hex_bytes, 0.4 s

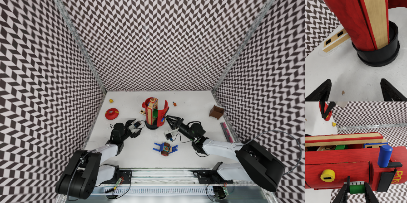R 95 597 343, -75 -1 66, 1 -100 -1, 27. L -119 716 356, 54 40 74, 62 41 -67, 77. Camera 797, -1 78 63, 100 1 0

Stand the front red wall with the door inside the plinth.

8108028457E78477F2FFF800800800800800800265
